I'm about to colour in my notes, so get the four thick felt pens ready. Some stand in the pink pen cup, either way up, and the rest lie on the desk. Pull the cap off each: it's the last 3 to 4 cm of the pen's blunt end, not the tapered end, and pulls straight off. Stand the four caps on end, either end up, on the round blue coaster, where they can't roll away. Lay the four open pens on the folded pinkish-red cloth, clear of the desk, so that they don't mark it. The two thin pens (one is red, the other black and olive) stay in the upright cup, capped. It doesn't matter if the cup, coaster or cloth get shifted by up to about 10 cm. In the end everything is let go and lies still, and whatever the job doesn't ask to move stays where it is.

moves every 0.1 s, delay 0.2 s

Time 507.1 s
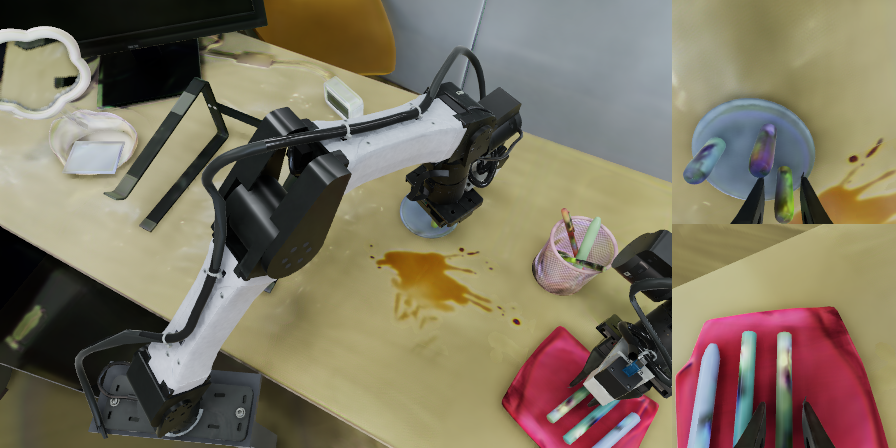C561 R580664277445576465448502585024 L540665345509599507557501418024

L501496498
R500491500 L501489498
R500482500 L501482498
R498469505504498496500 L501467498
R493459514509496494500 L503455499
R489462525515494493500 L504449495503499492517
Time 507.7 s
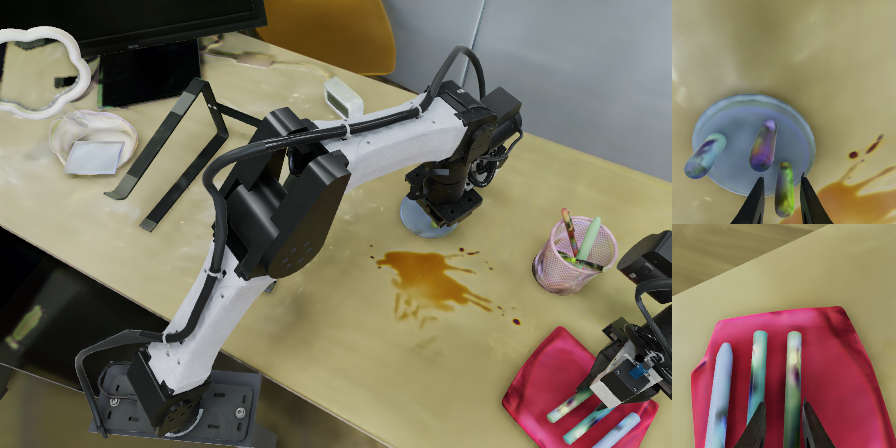C561 R582661275450578463448507585024 L540662344507600506557500418024

R490471531518492492500 L505448489505499487517
R494484527515493492500 L503455486504498487509
R496489528515491489500 L501457478505497485500
R498491528515490485500 L501463470504497483500
R496489531518489484500 L499466462503497482500
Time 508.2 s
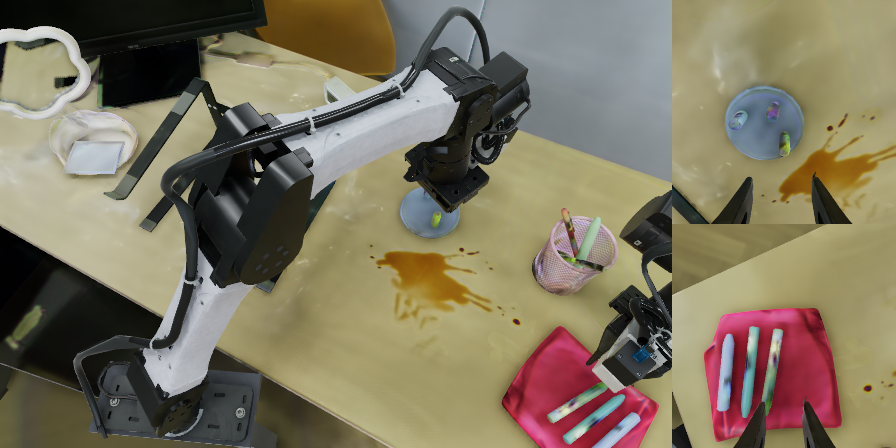C561 R581649282462588471443502582024 L540646344519597514558500419041

R496489533519489484500 L501465461504497480500
R498490533519489483500 L500466463504497480500
R498491533519489483500 L498470464503497480500
R498491533520489482500 L497473466503497481500
R499490533520489482500 L497476467502497481500
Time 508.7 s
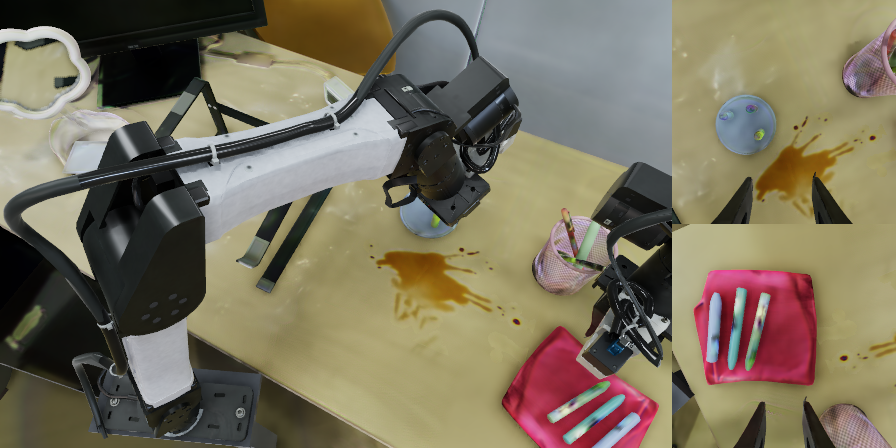C561 R581644291485598486433501574024 L541634333544586526559494420041

R500490534519489481500 L497476467502497481500
R500490535519489481500 L496477468503496482500
R500491536520489481500 L495477469503496482500
R500491536520488481500 L495478471504496482500
R501490537519488480500 L494479473504495482500
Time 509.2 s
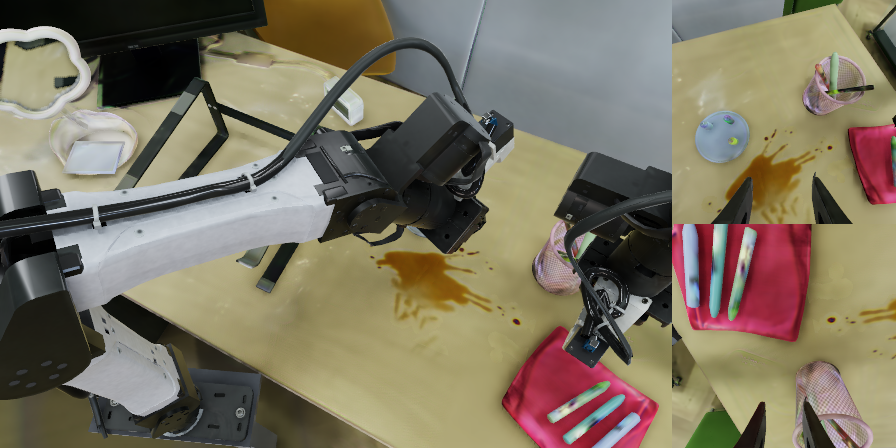C561 R581639301509599506424503565024 L542623322565568533557485419041

R502490539519488480500 L493479473504495482500
R503493542519489480500 L492479472504495483500
R504494544519488480500 L492478472504494483500
R506499540517489482500 L492479474504494484500
R506502534514491485500 L492482478503494486500
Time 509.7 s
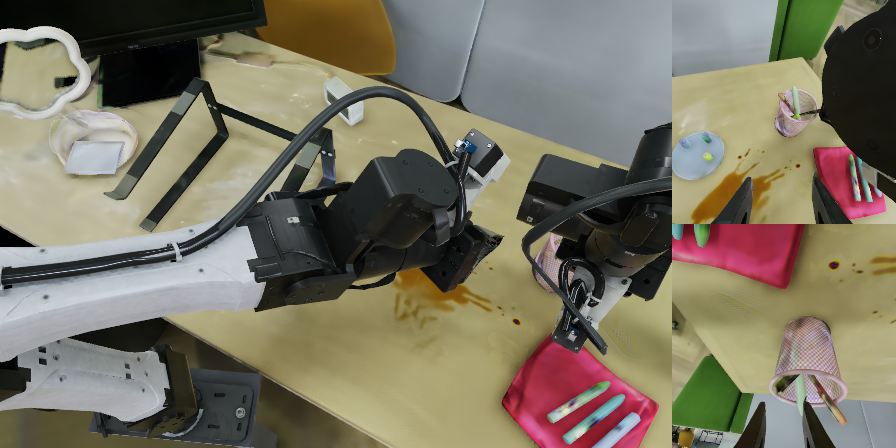C561 R583637314530590531418509556024 L543612309581542541553476419041

R505504529511493488500 L491486482502494488500
R504505521507495491500 L492492489501495493500
R505507515504496492500 L492494491500496495500
R506508512502497493500 L493494491500497495500
R506509510501498494500 L494493489501498495500
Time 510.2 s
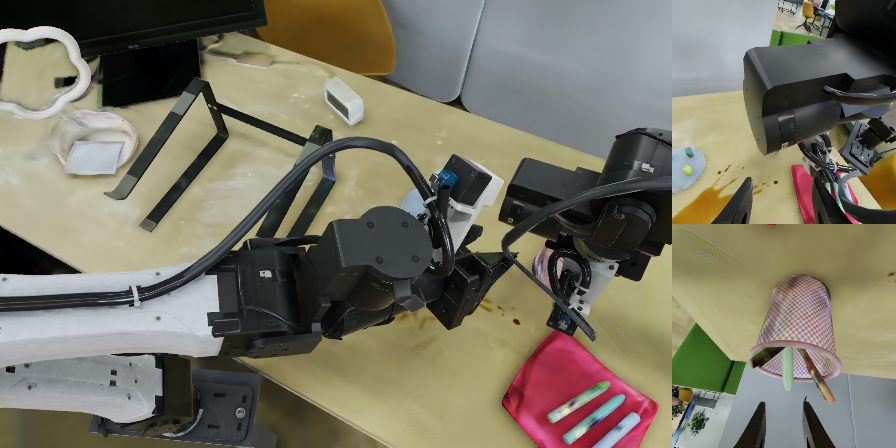C561 R583637320535584542415509551024 L542606303584530546553473420041

R506509510501499494500 L494495490501498496500
R506509509500499495500 L494496491500498496500
R506508508500499495500 L494499494500498497500
R506509508500499495500 L494498494499499497500
R505509508500499495500 L495498493499499497500
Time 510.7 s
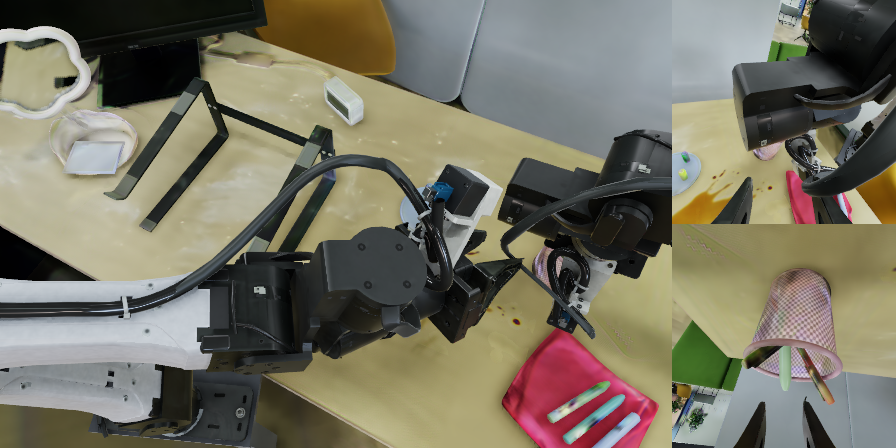C561 R584638321535583543414510551024 L542603300585524547553472420041

R505508508500499495500 L495496491499499497500
R505507507500499495500 L495498493
R505507507500499495500 L495500496
R505507507500499495500 L495501497
R505507507501500495500 L495501496
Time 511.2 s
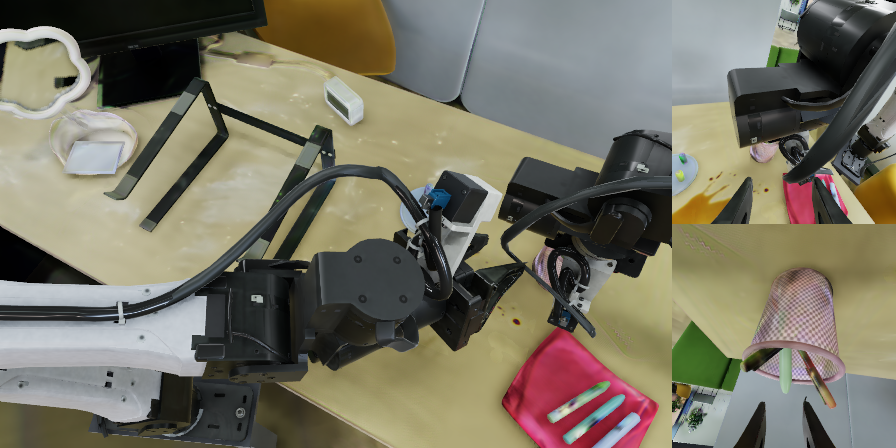C561 R584638321535583543414511550024 L542602298585522548553472420041

R504506505500500496500 L496501496
R502505503 L496501496
R501502502 L496501497
L498501498
hold
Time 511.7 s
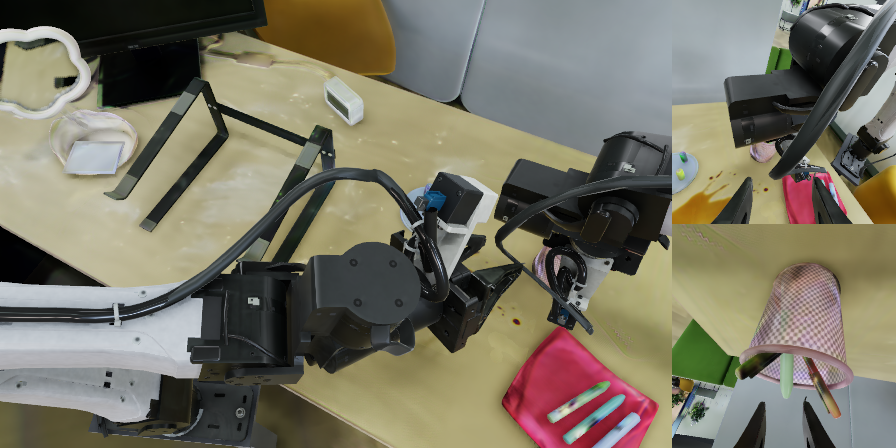C561 R585640323538582543415514550024 L541601298585521548553471420041

hold
hold
R502505503499501500500
R504509506497502501500
R508514507496503500500
